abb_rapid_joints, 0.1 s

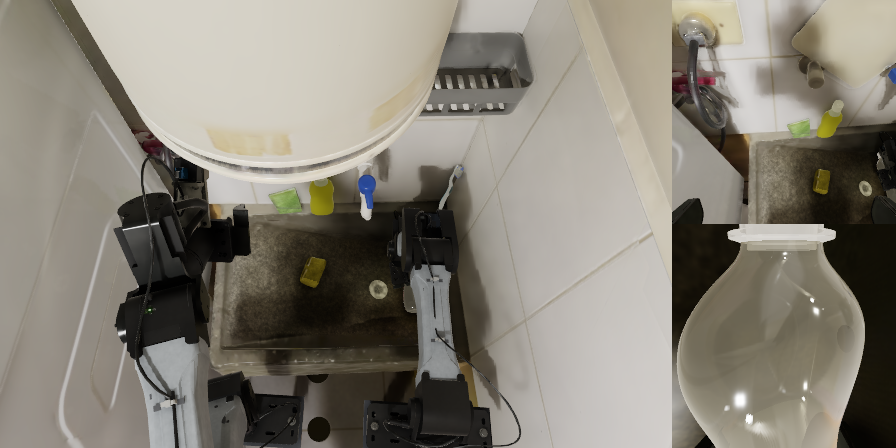R joints 0 189 111 -10 19 -8, 400 -206 -127, 4 -32 -95, 13 -94 32, 59. L joints 19 45 43 -33 15 10, 273 201 478, 83 0 -56, 1 -100 1, 92. Camera -42 4 1097, 44 1 -90, 6 -100 1
T_ROB_R: MoveAbsJ [0.4,189.5,111.4,-9.7,18.8,-7.9], vmax, fine, tool0;
T_ROB_R: g_MoveTo 58.6;
T_ROB_L: MoveAbsJ [18.8,44.9,42.7,-33.1,15.4,10.1], vmax, fine, tool0;
T_ROB_L: g_MoveTo 92.2;

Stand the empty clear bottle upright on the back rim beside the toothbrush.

T_ROB_R: MoveAbsJ [0.7,189.3,111.0,-9.6,18.6,-7.7], vmax, fine, tool0;
T_ROB_R: g_MoveTo 53.3;
